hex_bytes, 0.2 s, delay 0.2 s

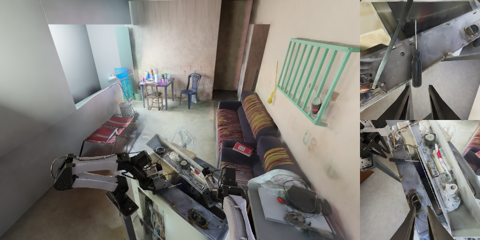R 123 679 505, -33 74 59, 89 3 46, 22. L -151 792 635, 53 85 0, 35 -22 -91, 37. Camera 855, 0 49 87, 100 0 0

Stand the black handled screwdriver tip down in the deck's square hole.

800800800800800800C298068047F77F6814805986
